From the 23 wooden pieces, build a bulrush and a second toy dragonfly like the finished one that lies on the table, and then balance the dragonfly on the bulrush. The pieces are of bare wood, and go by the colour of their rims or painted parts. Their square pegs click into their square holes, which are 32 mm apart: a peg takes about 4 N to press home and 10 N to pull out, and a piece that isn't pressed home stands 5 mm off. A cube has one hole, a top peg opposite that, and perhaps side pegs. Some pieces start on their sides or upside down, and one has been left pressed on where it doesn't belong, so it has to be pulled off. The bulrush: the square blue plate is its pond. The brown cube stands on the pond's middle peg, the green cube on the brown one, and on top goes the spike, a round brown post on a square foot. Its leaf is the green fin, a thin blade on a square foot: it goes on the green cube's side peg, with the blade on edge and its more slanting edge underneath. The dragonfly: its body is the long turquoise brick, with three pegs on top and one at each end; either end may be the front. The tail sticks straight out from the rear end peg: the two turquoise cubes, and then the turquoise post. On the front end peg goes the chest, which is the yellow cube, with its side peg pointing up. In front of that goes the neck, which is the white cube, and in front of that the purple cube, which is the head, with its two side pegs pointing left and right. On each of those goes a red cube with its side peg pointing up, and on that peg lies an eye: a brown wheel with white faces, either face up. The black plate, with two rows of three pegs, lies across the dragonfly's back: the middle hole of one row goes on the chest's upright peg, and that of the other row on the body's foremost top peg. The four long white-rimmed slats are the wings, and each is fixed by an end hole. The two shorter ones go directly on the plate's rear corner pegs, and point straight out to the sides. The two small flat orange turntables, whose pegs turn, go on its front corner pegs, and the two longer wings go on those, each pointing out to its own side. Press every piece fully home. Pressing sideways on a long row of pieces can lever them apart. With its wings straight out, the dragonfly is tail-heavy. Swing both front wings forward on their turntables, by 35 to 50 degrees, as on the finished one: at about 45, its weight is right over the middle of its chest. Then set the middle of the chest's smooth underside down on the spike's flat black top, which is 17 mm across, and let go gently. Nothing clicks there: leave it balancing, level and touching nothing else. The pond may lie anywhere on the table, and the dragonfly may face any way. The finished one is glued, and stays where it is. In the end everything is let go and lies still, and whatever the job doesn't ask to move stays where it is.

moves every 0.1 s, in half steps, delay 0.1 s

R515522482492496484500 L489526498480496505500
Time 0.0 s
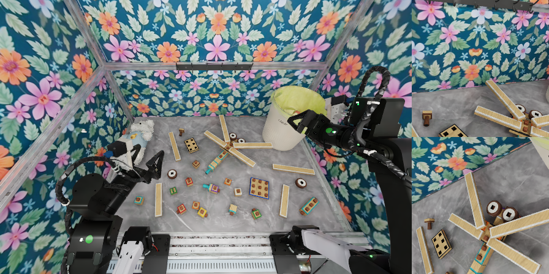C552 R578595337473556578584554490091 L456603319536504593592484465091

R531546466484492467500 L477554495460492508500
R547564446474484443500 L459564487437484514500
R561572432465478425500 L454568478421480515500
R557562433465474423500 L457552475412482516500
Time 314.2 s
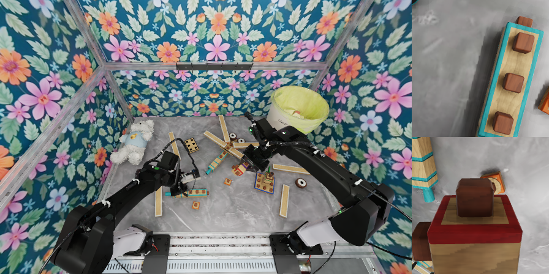C552 R541651327463593506570532436031 L480681316547587513528499404036

hold
hold
hold
hold
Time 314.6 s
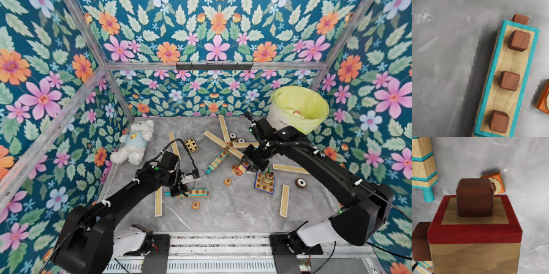C552 R541651327463593506570532436031 L479681316547587512527499404036

hold
L506502494502518499522
L514504485504536499522
L516504484503542497512
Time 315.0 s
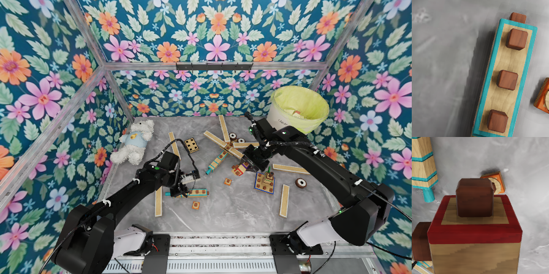C552 R541651327463593506570532436031 L480682315547588510524498403051

L518498490505538496500
L516492497505530496500
L515492499505522496500
L511492500503514497500
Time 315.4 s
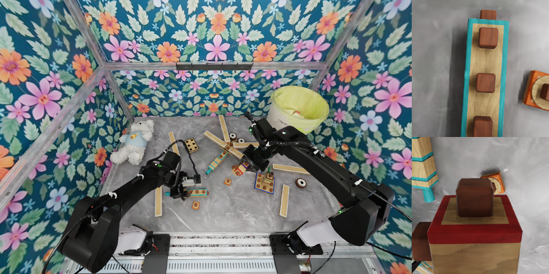C552 R541651327463593506570532436031 L481683313548587502507498400057

L508492499503508497500
L507492502
L507492502
L507492502
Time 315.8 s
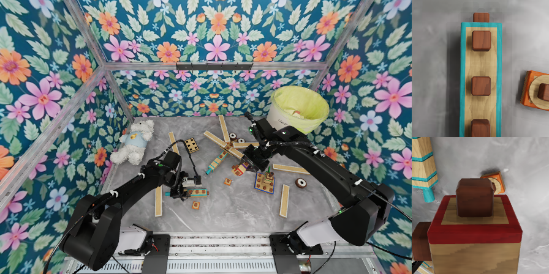C552 R541651327463593506570532436031 L481684313549587501503499400057

L505492502
L503492503
L503494503
hold
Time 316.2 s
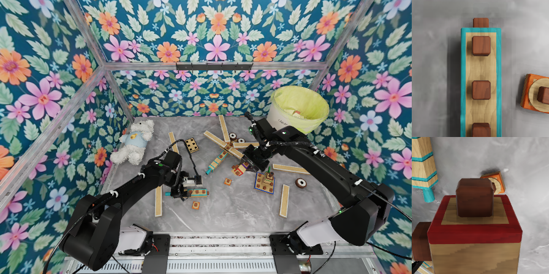C552 R541651327463593506570532436031 L482683313550587501502500400057

hold
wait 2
L513518512506496500500
L526536527512492498500
L533558520509494501500
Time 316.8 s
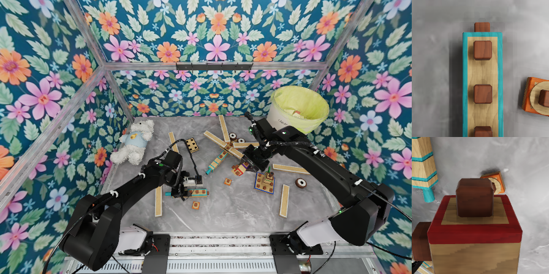C552 R541651327463593506570532436031 L484683314551586502502501400057

L528578507501494504500
L520572504498494507500
L513558506500492506500
L506544506502492506500
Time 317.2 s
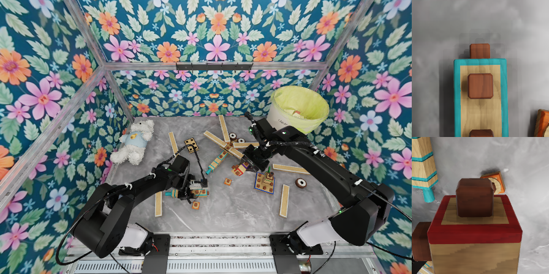C552 R541651327463593506570532436031 L489691313551586501500501400057

L501540502500494506500
L499534496498494505500
L499528496496496506500
L495522498498496505500
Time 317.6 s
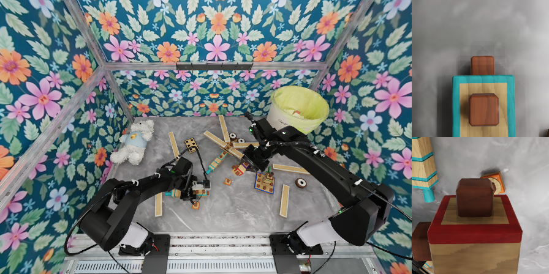C552 R541651327463593506570532436031 L492694313551586501501501400057

L493520498498496505500
L492518501498496505500
L491518499498496505500
L491518499498496505500
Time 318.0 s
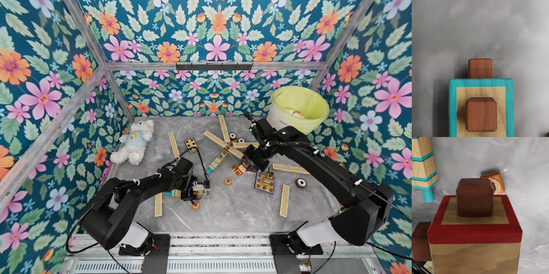C552 R541651327463593506570532436031 L492695313551586500501500400057

L492516501499496504500
L492516501
L491512499
L493508498
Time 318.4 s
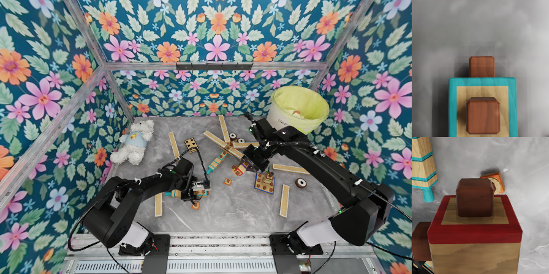C552 R541651327463593506570532436031 L492696313550586501502500400057

L496504499
hold
hold
hold
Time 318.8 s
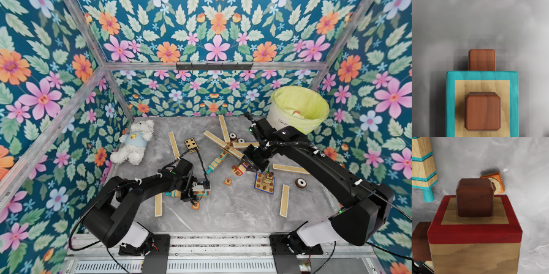C552 R541651327463593506570532436031 L491697313549587501503500400057

R500500500500500500507 L481484488493498505495
L460468478486496509495
L463426496494472508494
L475384526507448508500
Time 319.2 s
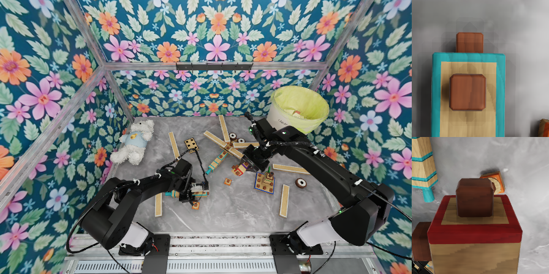C552 R541651327463593506570532436031 L488696311547588499505496400052

L520366540520416495500
L551370542523390486500
L574386525516380461500
L581390531516372437500
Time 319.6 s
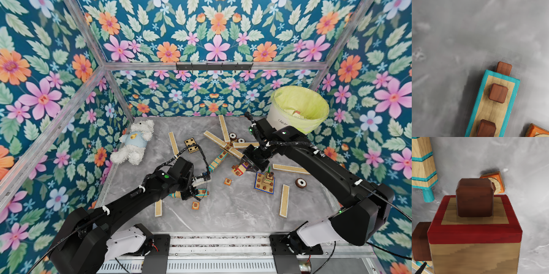C552 R541651327463593506570532436031 L492677313545586523538505408050

L581388533512372407500
L582384529506378384500
L577380526495388364500
L577370526488398352500
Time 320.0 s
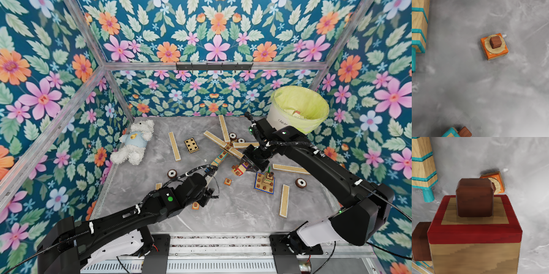C552 R541651327463593506570532436031 L506667311553567552578486439050

L573374521481412350500
L573382515476426352500
L570402514472446372500
L570414512474460388500
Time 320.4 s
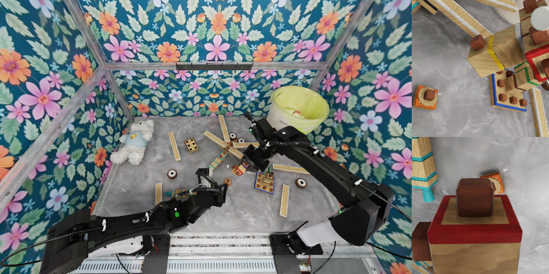C552 R541651327463593506570532436031 L519657310562538569570434473050

L559428524482472417500
L554438532489478438500
L540440537497484456500
L528448532502488470500
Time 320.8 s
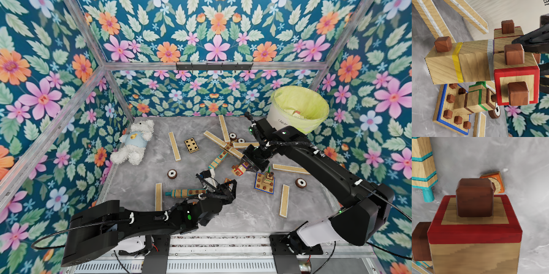C552 R541651327463593506570532436031 L529655312563526573548413490050

L513454525504492480500
L507458519505494483500
L505460513505494485500
L506464511506496487500
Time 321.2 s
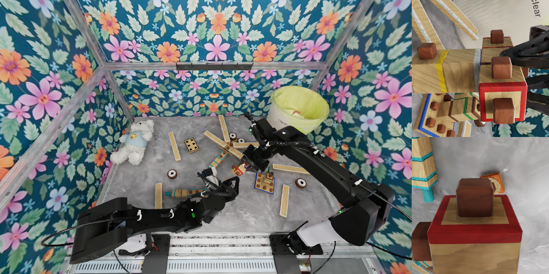C552 R541651327463593506570532436031 L531653314562523575542410492050

L505466509505496490500
L505468509505496490500
L503472509504496492500
L503480508504496494500
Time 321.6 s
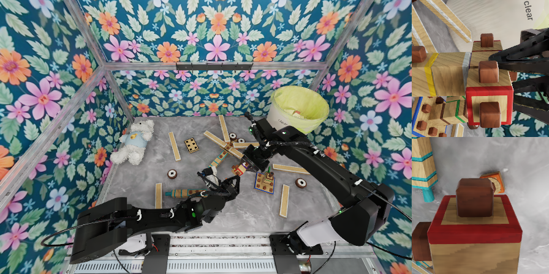C552 R541651327463593506570532436031 L531650314563520575539409491050

L499490504
hold
hold
hold
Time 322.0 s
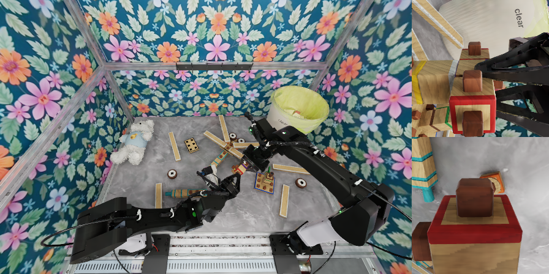C552 R541651327463593506570532436031 L531648315562517577537408491050

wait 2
L512506511500500500500
L523510524501498497500
L527514529
L526512525499498496500
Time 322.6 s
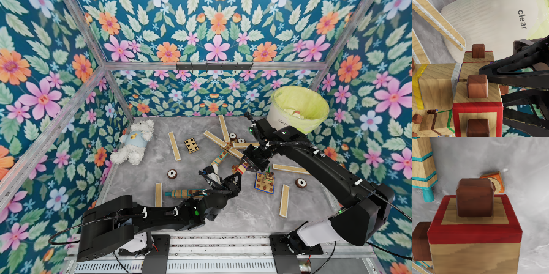C552 R541651327463593506570532436031 L533650318560517578538408491050

L524502519
L526496519
L521498518
L519502517
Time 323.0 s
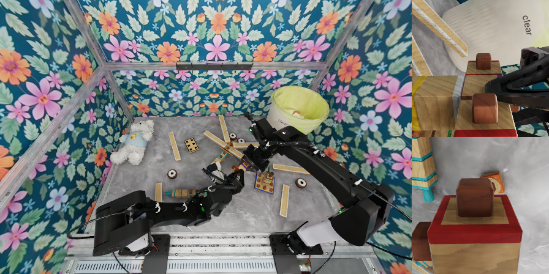C552 R541651327463593506570532436031 L536651322558517579538408492050

L514502510
L513500506
L509500501
L508500499
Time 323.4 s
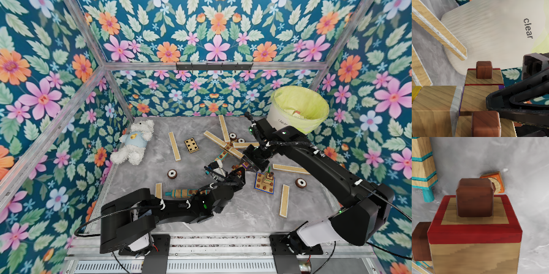C552 R541651327463593506570532436031 L538652324558517580537408492050

L508500497
L506500498
L506500498
L506502498
L506502498
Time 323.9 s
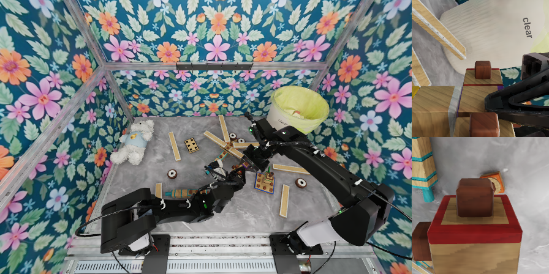C552 R541651327463593506570532436031 L538652324559517579537407492050

L504500499
hold
hold
hold
